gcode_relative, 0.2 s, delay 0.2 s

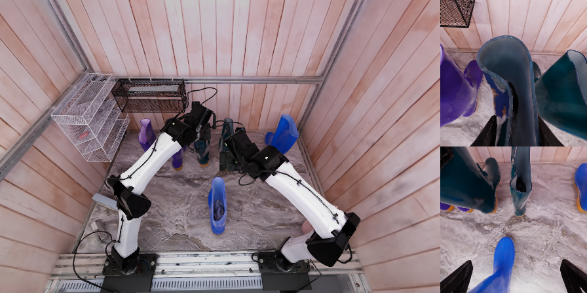R 293 -113 318, 63 14 -76, 9 -99 -11, 93. L 447 28 322, 74 -7 -67, -2 -100 8, 39. Camera -125 -46 900, 64 -1 -77, -1 -100 0

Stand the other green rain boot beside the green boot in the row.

T1 G91 G1 X-18.1 Y9.9 Z0.2 A-0.1 B0.6 C-0.6 S93.5
T2 G91 G1 X11.0 Y-1.2 Z-18.7 A0.2 B0.4 C0.0 S0.0
